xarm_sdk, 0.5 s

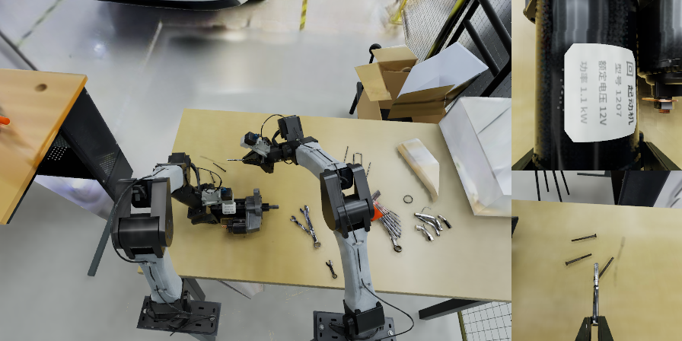R 467 97 90, 4 87 -50, 100 -1 7, 7. L 304 180 30, 5 -52 -85, -100 -9 -1, 73. Camera -109 30 918, 54 3 -84, 8 -100 1
right.set_servo_cartesian([467.0, 97.5, 89.8, 172.1, -60.0, 96.3])
right.set_gripper_position(67)
left.set_servo_cartesian([304.4, 180.2, 29.6, -179.6, -31.7, -85.0])
left.set_gripper_position(672)

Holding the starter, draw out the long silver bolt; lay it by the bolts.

right.set_servo_cartesian([520.1, 174.0, 26.5, 180.0, -57.8, 83.5])
right.set_gripper_position(0)
left.set_servo_cartesian([302.1, 183.4, 20.8, -180.6, -29.0, -84.6])
left.set_gripper_position(295)
